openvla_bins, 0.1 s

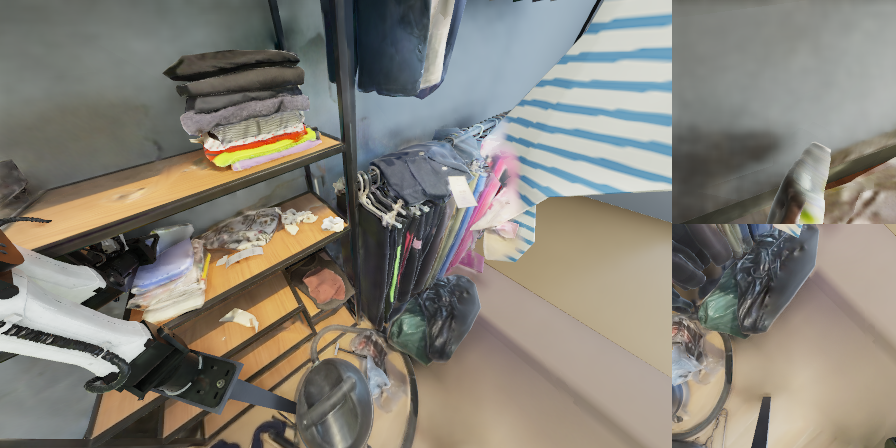R 532 -30 202, 19 33 92, 97 6 -23, 94. L -542 42 548, -14 -50 85, 98 -18 5, 23. Camera 768, -11 -74 -67

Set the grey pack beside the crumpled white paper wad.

128 128 128 128 128 128 255 130 126 128 129 127 131 50
